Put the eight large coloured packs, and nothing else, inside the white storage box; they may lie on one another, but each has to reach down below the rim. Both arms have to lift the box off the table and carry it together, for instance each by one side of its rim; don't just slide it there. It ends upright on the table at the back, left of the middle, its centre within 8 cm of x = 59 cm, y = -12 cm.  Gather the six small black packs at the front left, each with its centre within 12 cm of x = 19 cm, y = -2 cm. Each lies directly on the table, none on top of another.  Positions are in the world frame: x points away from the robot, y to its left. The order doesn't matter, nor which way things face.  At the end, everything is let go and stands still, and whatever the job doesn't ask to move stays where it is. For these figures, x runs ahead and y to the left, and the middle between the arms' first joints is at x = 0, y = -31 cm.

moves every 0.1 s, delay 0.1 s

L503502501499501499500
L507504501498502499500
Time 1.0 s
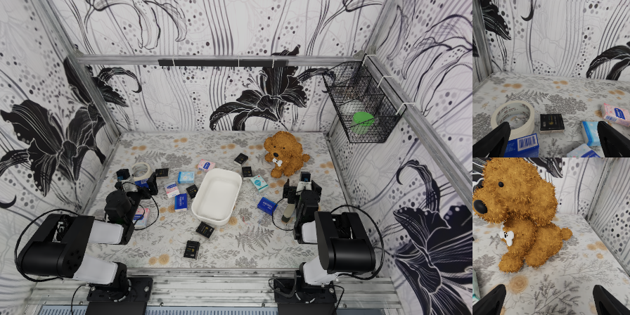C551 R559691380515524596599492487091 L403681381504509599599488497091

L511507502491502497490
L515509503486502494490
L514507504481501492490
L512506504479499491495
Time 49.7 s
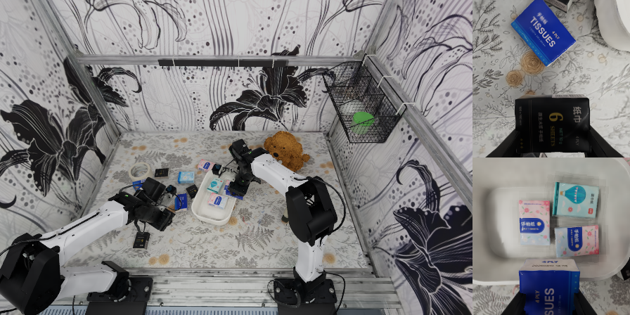C551 R491695371471595512532498595043 L424703344511596527586505449057

R467525511500499501490 L468518507497511497490
R472531511500499500490 L469521506497510496490
R479532511 L470523506497507496490
R484530511 L472525507498504496490
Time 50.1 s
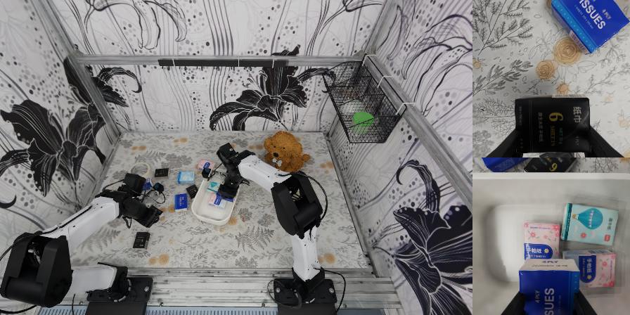C551 R482702371471595508529500596043 L411706348511596525585504448057

R490523511503501502490 L480527505499502496490
R494521509 L486529503500501496490
R497519505 L495525501500501496490
R498516504 L499521501500501496490
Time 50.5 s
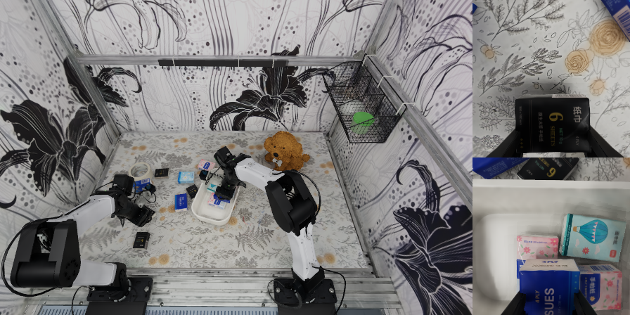C551 R479707373469595511529498596043 L402713351511596524587503450057

R499513503500501499527 L502515500501502496490
R499511502499501499527 L503512498500502495490
R499511502499501499519 L504510496499502495525
R500509501 L504508495498502496525
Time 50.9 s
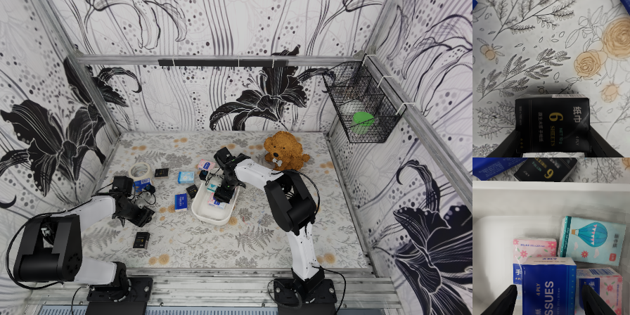C551 R479708374469594511529498596068 L401715352511596526587504451059

R500501501 L505508494498502496519
R500494501 L505507494498502496500
R500483501501500500500 L504502494498502496500
R500473501502500501500 L503496496498501497500
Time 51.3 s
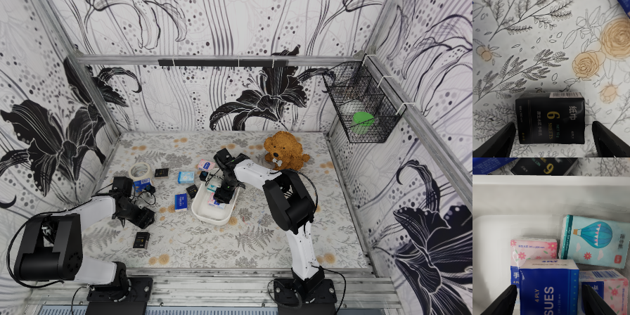C551 R479709374470595510529499596068 L402716352513596526587502450080

R501458505505501502500 L502485499
R503445509508501504500 L502475503499501499500
R512445519509499503505 L504467517500505500500
R520451528508496502505 L505464526500509501500
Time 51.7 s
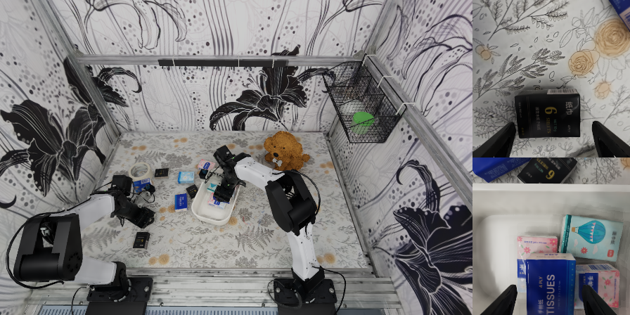C551 R479703374469594511529498596069 L402713352514596524586500449080

R527463532506495499500 L506469527499511501500
R532476531504491496506 L507479526495516502493
R530488528501486494506 L509484524493521503493
R529502526499483493505 L511485527493526504493
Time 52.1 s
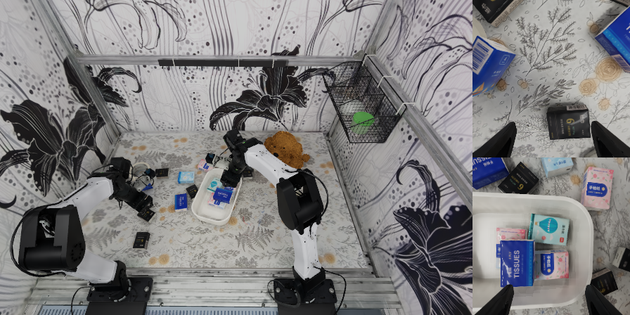C551 R486691385467593519527490596077 L402702365514596525581504442077

R531509525498481493500 L511484528494528505500
R532513522498480494500 L510487528494529505500
R530513523498479495500 L510491527493529505500
R528515522497480496500 L509502527492529504500
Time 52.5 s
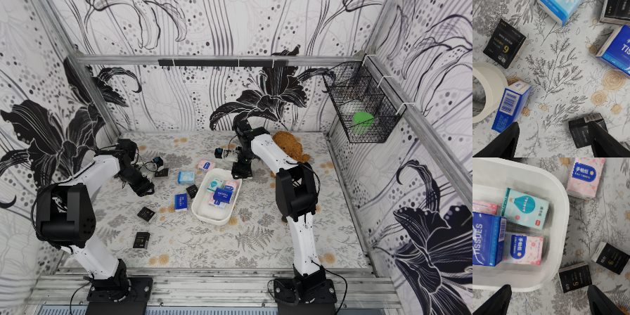C551 R496694396471595514512489599080 L404697378515597520564506423072

R527517521496481496500 L509510526492530504500
R525523516493485497500 L509517525492530504500
R523528512491488497500 L509520525492530504500
R516527503491492498500 L509519525493527503500
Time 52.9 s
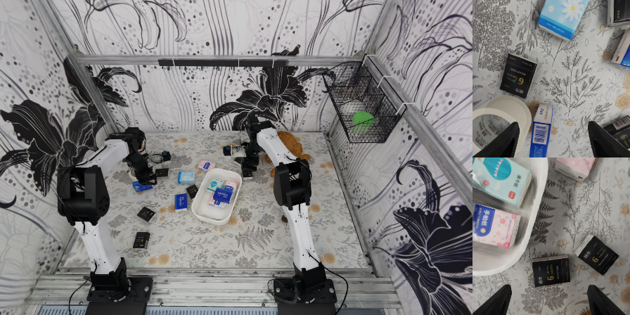C551 R503700407472596509498490599080 L406699391515598512541505409072

R510523495492495498500 L508517522494523503500
R505516490493496499500 L507515515494519502500
R502511493496497500500 L506513509494515502500
R502512494496498500500 L505511506494512502500
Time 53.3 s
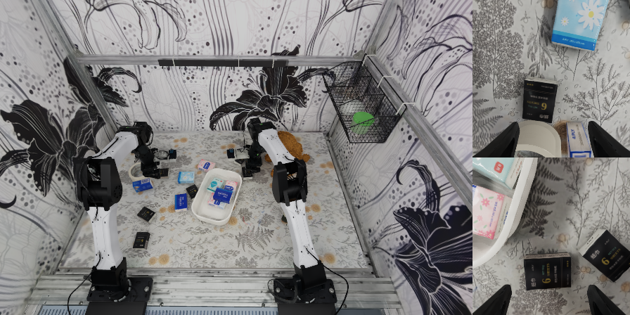C551 R506706408473596504494495600080 L407704402515599508521505402072

R503511494496499500500 L505510503495509502500
R503509495496499500500 L505510501495507501500
R502508496497499500500 L504509499495505501500
R502507496497499500500 L504509500495504501500
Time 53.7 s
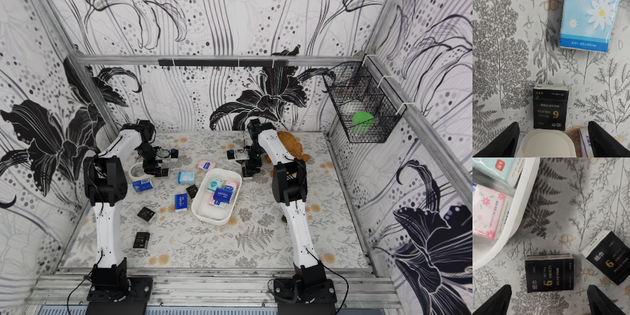C551 R506708407473596502493496600080 L408706406515599506514504401072

R502507496497499500500 L504509501495503501500
R503507496497499500500 L504509501495503501500
R503506496497499500500 L504509499495503501500
R503504497 L504508495495502501500
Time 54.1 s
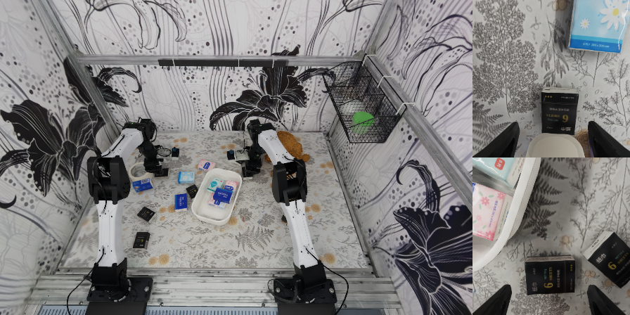C551 R506709407473596502492496600080 L408707409515599506512504401072

R502501497 L504507493495502501500
R501499498 L504506492496502501500
R500497499 L504506493496502501500
R499497501 L504506493496502501500
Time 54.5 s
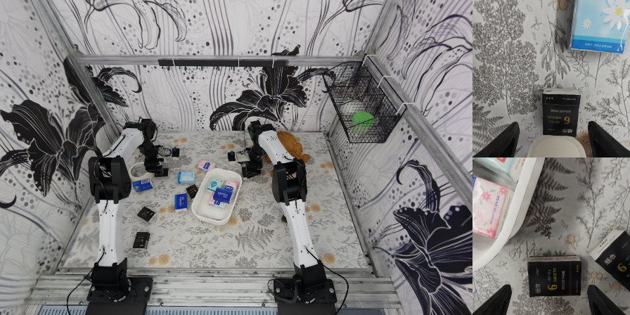C551 R507710406473596499492499600080 L408708409515599505511504401072

R499497501 L504506493496502501500
R499497501 L503506494496501501500
R499497502 L502505495497501501500
R499498502 L500502497
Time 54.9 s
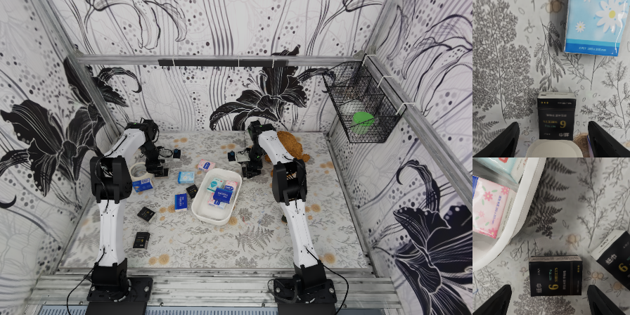C551 R507710406473596499492499600080 L409709408514599503510501401072

R499498502
R500499501 L499498501
L500498501
L500498501
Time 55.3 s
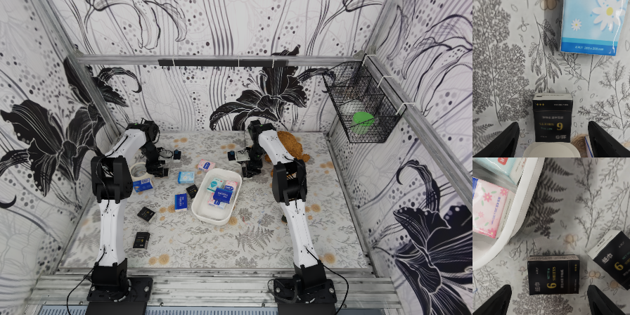C551 R507709407473596500492498600080 L409710407513599501510500400072

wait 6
R499496500501500500500
R499492499
R499480500505500501500
R499469500509500502500
R499482501509501502500
R498495504509501502500
R497506508508501502500
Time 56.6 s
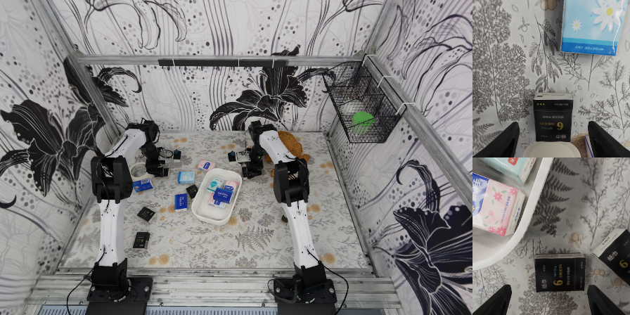C551 R507708405473596500492497600080 L409709407513599501510500400072

R497514508506501501500
R496511508504502501500 L500503500
R496509508503502500500 L500508500
R497510505501501500500 L500514499
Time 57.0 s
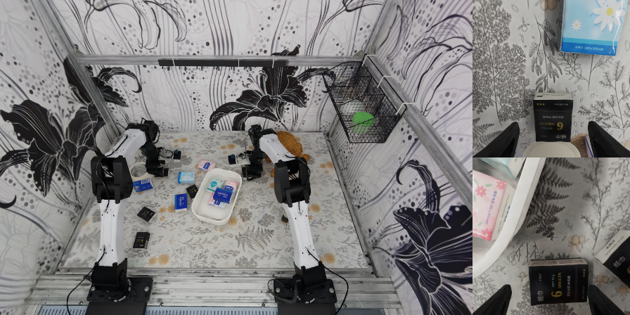C551 R507713406472596503492494600080 L409710407513599501510500400072

R498515503499501499500 L500518499
R499517502 L500519500
R498516503498501499500 L500518502
R499513503 L500517502
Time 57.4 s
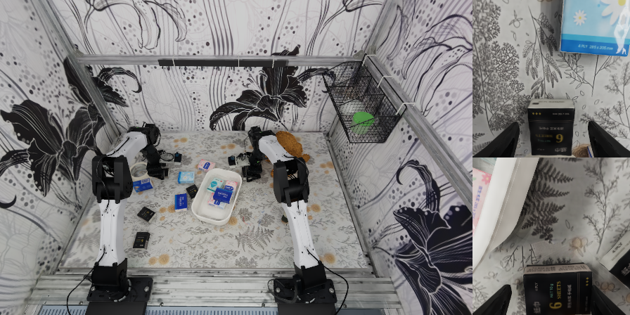C551 R507717406473596502493496600080 L409714407513599501510500400072

R498512503499501499500 L500517501
R499511501 L500517500
R499512501 L500517499
R499513501499501499462 L500515498498500500460
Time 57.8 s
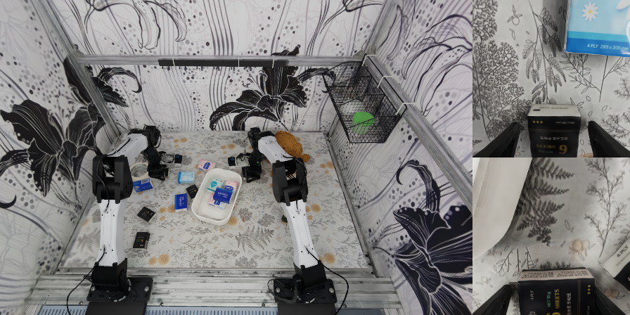C551 R507718406473596501493497600080 L409717407514599503510501400072

R499514501499501499462 L500515497498500500460
R499512501499501499479 L500513497497500500472
R500511502500501499487 L500512496497500500486
R499510502500501499487 L500510496497500500487
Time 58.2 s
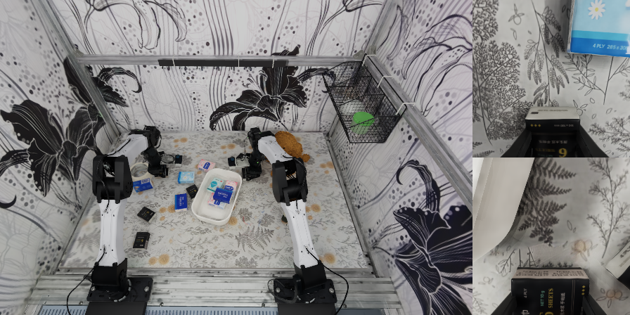C551 R507719406473596500493498600056 L409717408514599504510502400040

R499509502500501499487 L500509496497500500487
R499504502 L500504496497500500490
R499499502 L500499496
R499485502502500500490 L500486497
R500471501504501500490 L500473497
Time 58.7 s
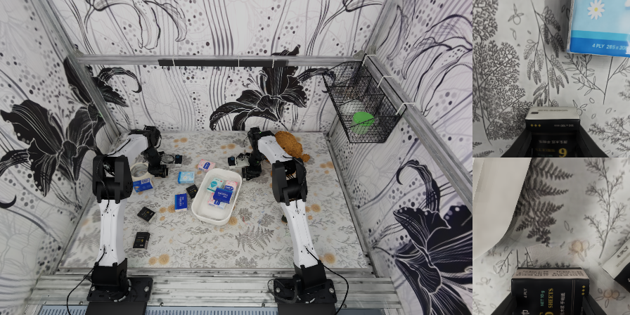C551 R507718407473596500493498600056 L409717408514599503510502400040

R500455500507501501490 L500466498
R500439501510500502490 L500466496
R500438502510500502490 L500476493
R500447501509500501490 L500486492497500500490
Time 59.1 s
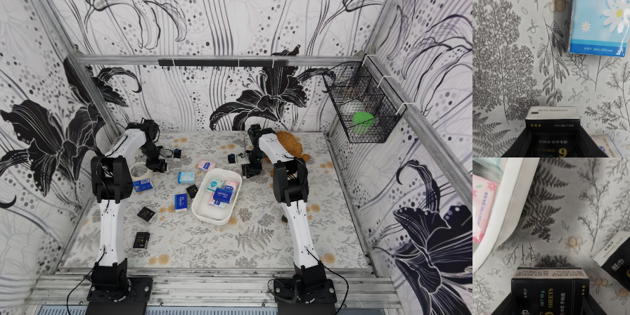C551 R507711407472596503493495600056 L409708409514599504510503401040

R499463500506500501490 L500492493
R500474499504501500490 L500493495
R500475500504501500490 L500493498
R499473502505500500490 L500492499
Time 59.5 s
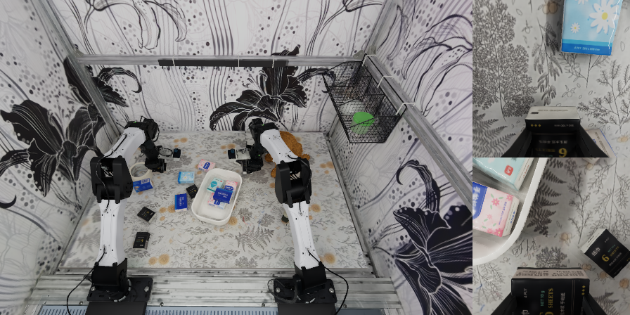C551 R507704406471596505493492599056 L409707407513599502510500400039

R500472502505500500490 L500492499
R500474502505500500490 L500493500
R500479500504501500490 L500495500
R500481500504501500490 L500495501
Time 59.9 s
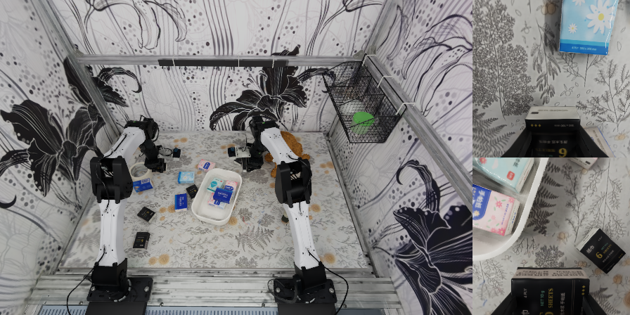C551 R507702407471596506493491599056 L409706407513599501510500400039

R500482501504501500490 L500496501
R500482501504500500490 L500497501
R500482501504500500490
R500482502504500500490
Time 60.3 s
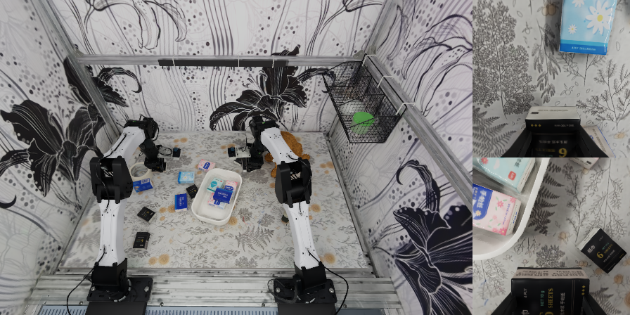C551 R507701406471596506493492599056 L409706407513599501509500400039

R500484502504501500490
R500490502503501500490
R501498502
R501504501
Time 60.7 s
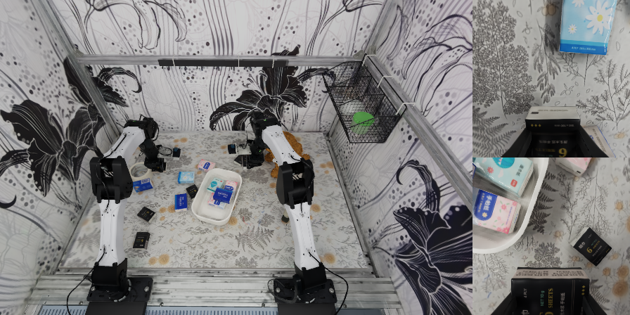C551 R507696407470595510494488599056 L409706407513599501509500400039

R501507501
R501507501
R500507500
R500506499
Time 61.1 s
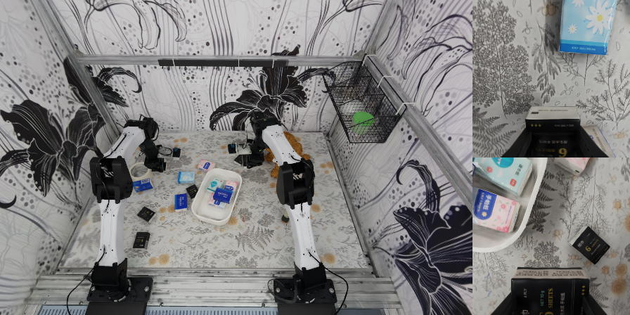C551 R507695407471595511494487599056 L409706407513599501509500400039

R500506499
R500506499
R500506499
R500506499
R500506499
R500505500
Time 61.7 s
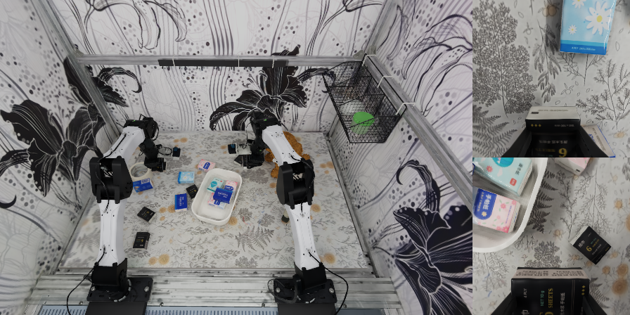C551 R507696407471595510494488599056 L409705407513599502509500400039

R500504500
R500503500
R500503500
R489501489499497500490 L497492489500499499490
R479498479499495500490 L493483478500497499490
R477495477500495500490 L493480477
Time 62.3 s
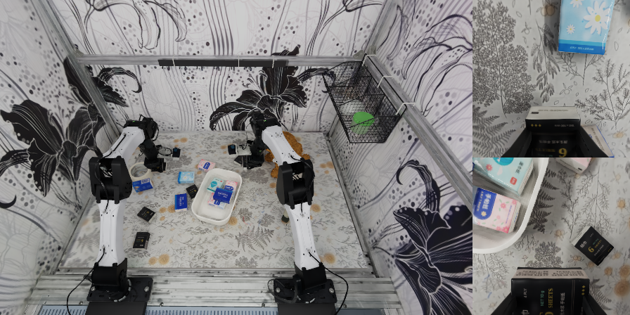C551 R507698406471595508494490599056 L409705405513599501509499400039

R471481475503495501490 L491482476502495497490
R469466477506496502490 L487491472503492496490
R469462476506497503490 L484500465501489495490
R466464473505499503490 L484501466502487493490
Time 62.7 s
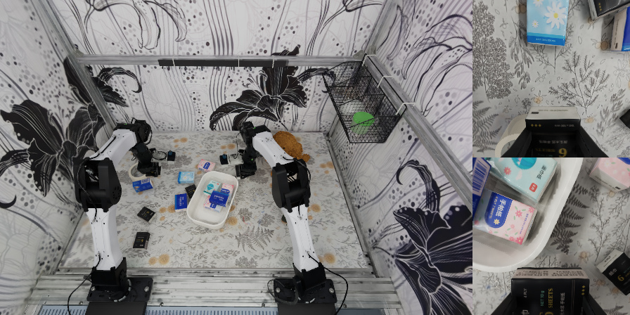C551 R498701397473596502488494599056 L407699394515599501512499401039

R467470471504500502490 L486499471505485492490
R470473471503502501490 L488499472505484491490
R470473472503504501490 L488501472505483491490
R470472473503505501490 L489504472505483491490
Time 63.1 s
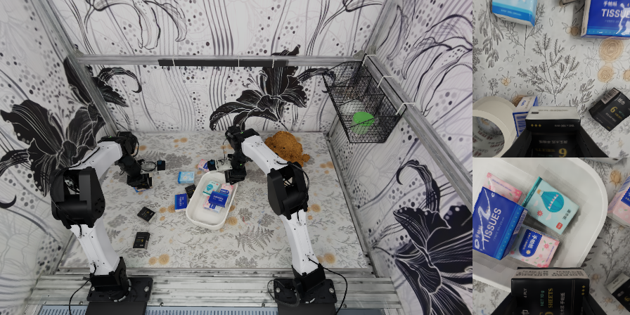C551 R487698386473596501485495599056 L401699379520598505525500403039

R471472474503506502490 L489507472505483491490
R472472473503506502490 L489510472505482491490
R472472473503506502490 L489512474505482490490
R472473472503506502490 L489513474505481490490
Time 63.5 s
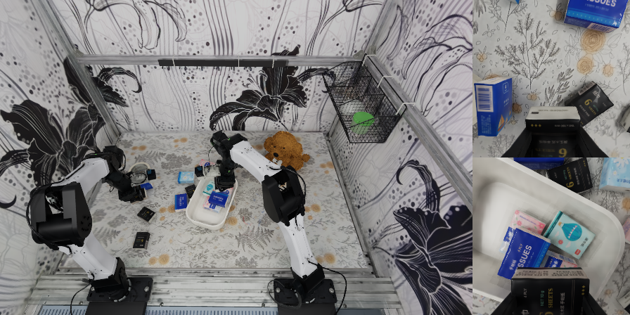C551 R477695377475597500488497599056 L397701366525596512540501408039

R471473472503506502490 L489514474505481490490
R471478471502506502490 L489515473505480492490
R470482471502506502490 L489516473505481492490
R472485473502506502490 L489516475504482493490
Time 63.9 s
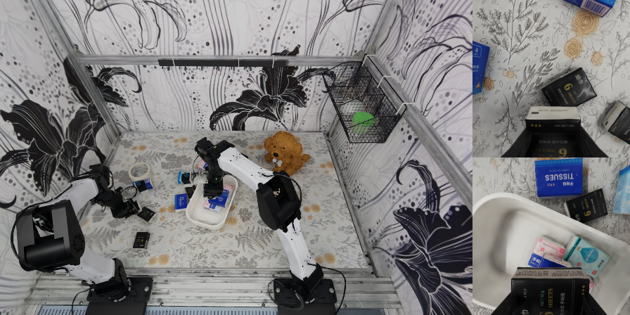C551 R467694367476597500491498600056 L393705354528594520556500417039

R472488473503506503490 L491522483503485494490
R472491475503507503490 L493528489503488496490
R471493475503507504490 L496528497502492497490
R469492476503507504490 L497524502502495498490
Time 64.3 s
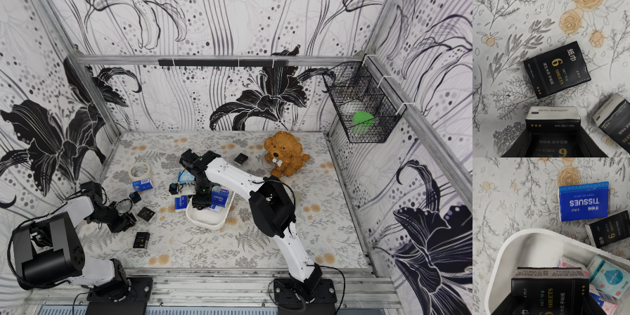C551 R458696357478597499494500600056 L391713345528593525567499426039

R469494476503507505490 L497516508503496498490
R469496476503507504490 L497513507501497497490
R469500476502507504490 L498510504500497497490
R468502476502507503490 L499509504500497498490
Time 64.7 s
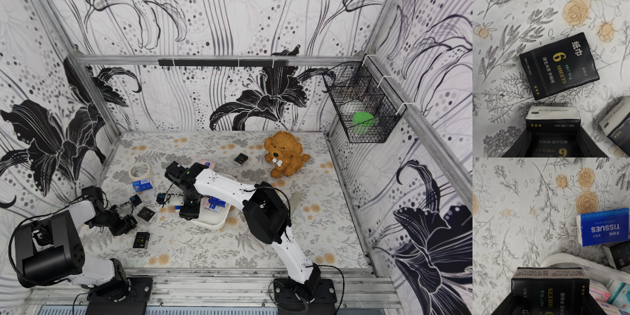C551 R449697347476597501499499600056 L390716345528592527568501427039

R467506477501506503490 L499508504500498498526
R467510477501506502490 L499508504500498498526
R465508478501504503490 L499506502499498498519
R463503478502503504490 L500504500498498498500
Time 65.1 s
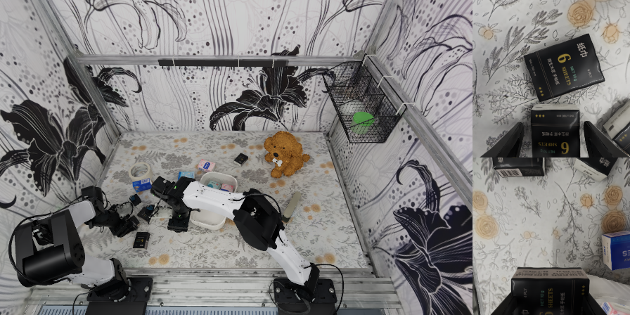C551 R440702337477597500502500600056 L390716346528592529569502427064

R462502479502501505490 L501497499498498497500
R463504479502500505490 L501490499498498497500
R469515484502499505490 L501477503498499497500
R475524488502499504490 L500466509
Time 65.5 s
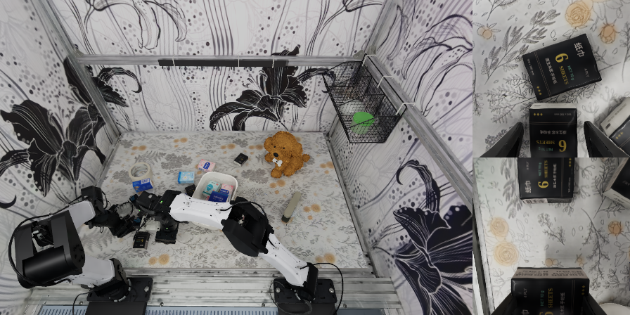C551 R431707328477597500501501600056 L390715346528592529569502427064

R482526496502500504490 L500467521496495498500
R488528500502500503490 L503475527492490498500
R492522502502500503490 L504488527488483498512
R492515503503500503490 L501499524485476499512
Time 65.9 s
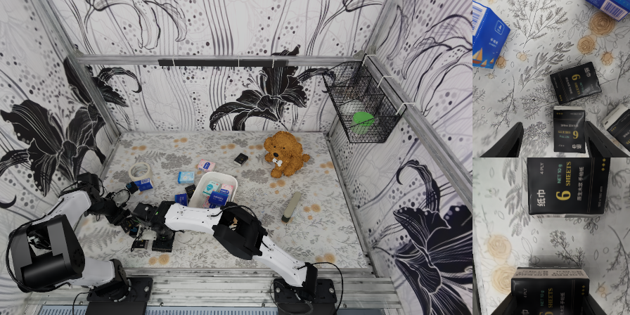C551 R427716325476597499500501600056 L390703354527591531571504429066

R492506504503500504490 L498505521485471500515
R492501504502500504490 L496505523486469501509
R495500503502500502526 L495504525489468502510
R497500502501500502526 L494503527490467502506
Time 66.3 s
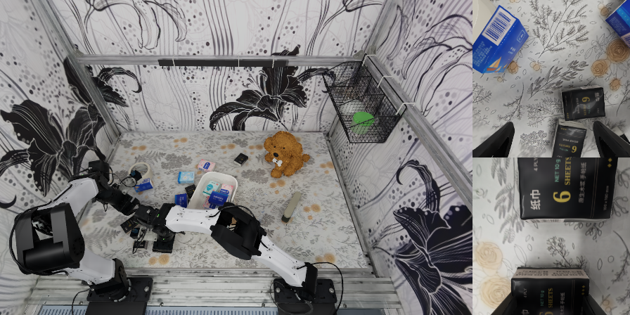C551 R426719325474597500500500600059 L392702361521594526584497446084

R497499502501500501519 L494503526492466502505
R498499502 L493503527493466503500
R498494501 L493504526495466503500
R499490501 L493504527496466503500
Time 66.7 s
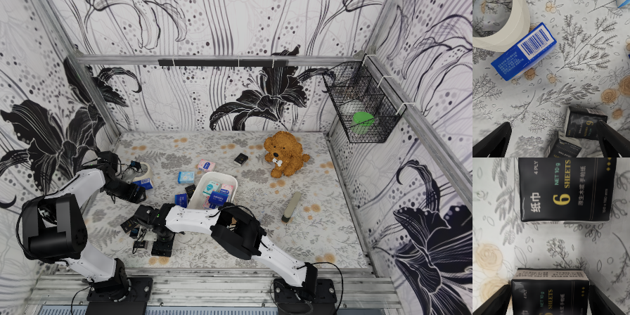C551 R426719325474597500500500600080 L392701369512596525596496471089

R502479501 L493505527497466503500
R504469501 L493504528498466503500
R515460502501502501500 L493504531500467503500
R523452502502503502500 L493503533501467503500
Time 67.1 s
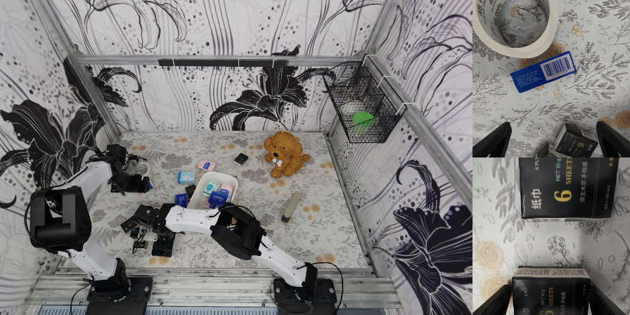C551 R427719325476597500500500600080 L393700376504597526600496499089

R533449504502506504500 L493504533501473503500
R538451507503508505500 L493504531500479503500
R537458509503510506500 L492505527500485503500
R535463510503511506500 L493507517499489503500
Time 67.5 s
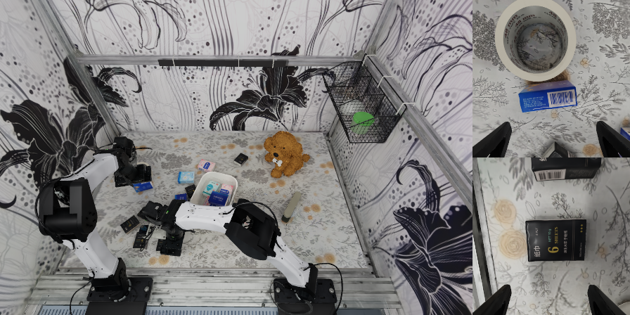C551 R439710324478597500505501600080 L393699385497596528598497520089

R534465510503512507500 L494508509498493502500
R533465509504512507500 L495509505497495502500
R534465510504513507500 L495509505497496502500
R534465510504514508500 L495509506498496502500
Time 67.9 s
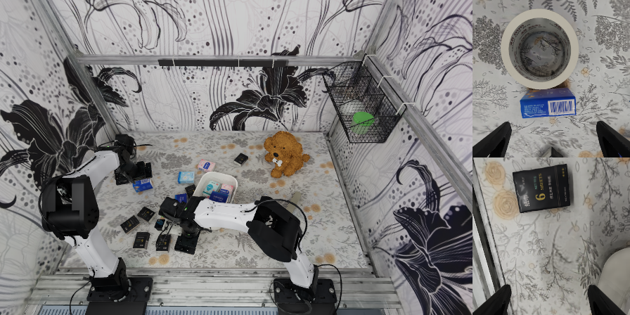C551 R453704325478597503516501599080 L392699387496596528597497525089

R534468510504514507500 L495509505498497503500
R537472509504514507500 L496508504498497502500
R538476509504515507500 L497504503
R539480508504515506500 L498500503
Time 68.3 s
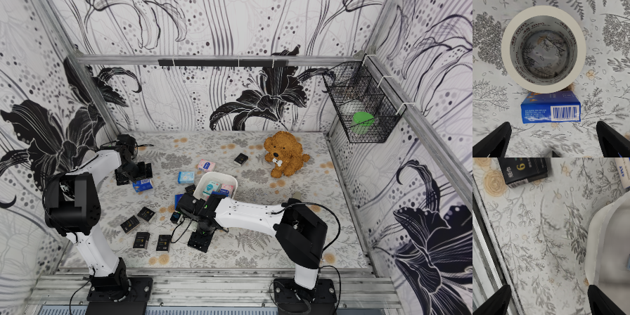C551 R465699326476597507529500596080 L391701388494596526596499528089

R539481509504516506500
R538482509504516506500
R539484509504516506500
R538485509504515506500
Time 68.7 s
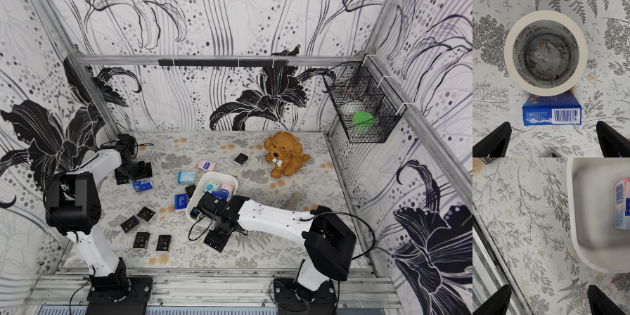C551 R480697327475596512543500590080 L391701388493596526596499529089

R534486508504514505500
R529487507504512504500
R524488506504510503500
R521490504503508502500
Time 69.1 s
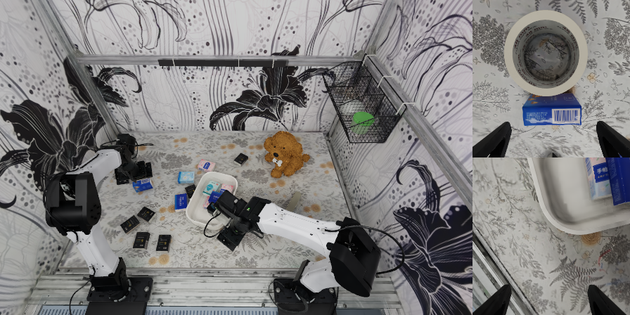C551 R490695328474595517555500584080 L391701388493596526596499529089

R515491503503505502500
R513491503503505502500
R512491503503504502500
R513491504503504502500
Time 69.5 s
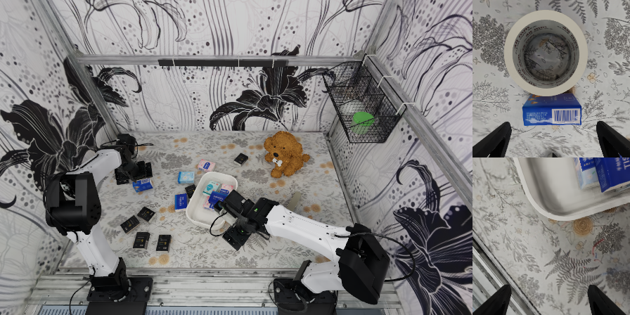C551 R495695328475595518559500581080 L391701388493596526596499529089

R513491503503504502500
R512491503502504501500
R512492502502504501500
R510492503502504501500
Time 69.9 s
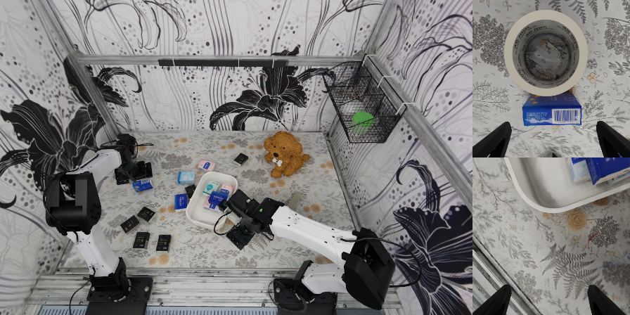C551 R498694329475595519562500578080 L391701388493596526596499529089

R508492502503503502500
R505492502503502502500
R504492502503501502500
R503492502503501502500
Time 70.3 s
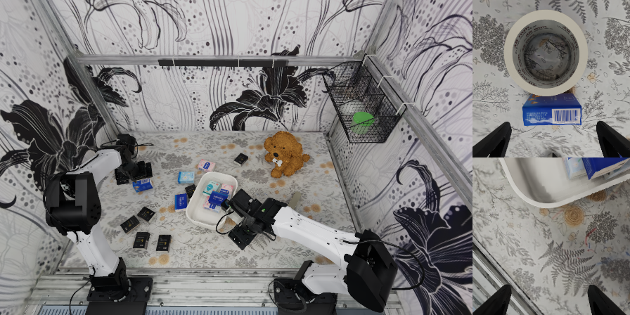C551 R499694329476595519563500577080 L391701388493596526596499529089

R503492503503501502500
R503493502
R502497501
hold
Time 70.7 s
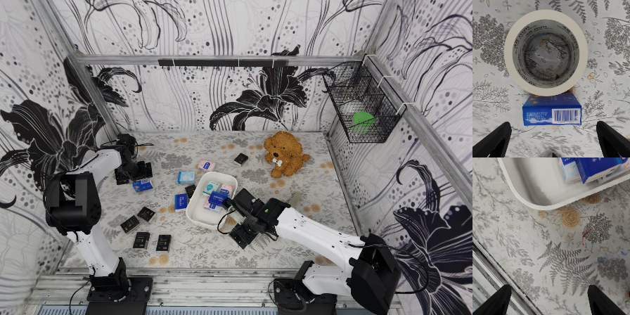C551 R500692329474594522564500577080 L391701388493596526596499529089

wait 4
L501501500
L501503500
L500510500
L500517500500501500500
L500522500
